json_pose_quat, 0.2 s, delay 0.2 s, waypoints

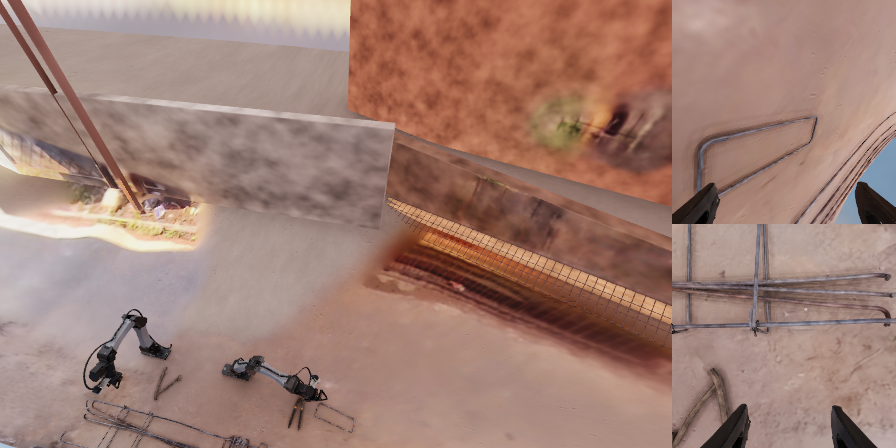R 299 -308 228, 40 0 -92, 1 -100 0, 55. L 59 922 122, -10 71 -70, 1 70 71, 92. Camera 646 1150 2292, -68 -16 -71, -22 98 0
{"right": {"position": [0.299, -0.308, 0.228], "rotation": [0.000, -0.979, -0.003, -0.206], "gripper": 0.055}, "left": {"position": [0.059, 0.922, 0.122], "rotation": [0.046, 0.015, -0.921, -0.385], "gripper": 0.092}}

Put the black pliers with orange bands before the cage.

{"right": {"position": [0.298, -0.308, 0.228], "rotation": [0.000, -0.979, -0.002, -0.205]}, "left": {"position": [0.071, 0.859, 0.104], "rotation": [0.034, -0.012, -0.972, -0.233], "gripper": 0.093}}
